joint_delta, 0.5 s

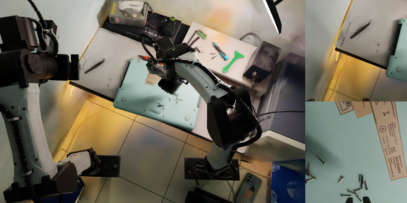R joints 29 108 83 -66 0 -26, 303 -65 85, -2 -1 -100, 82 -58 -1, 10. L joints 13 76 98 -85 6 12, 269 275 313, 46 0 -89, 0 -100 0, 94. Camera -15 10 892, 31 0 -95, 3 -100 1

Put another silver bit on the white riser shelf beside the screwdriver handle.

R490479474514502460499
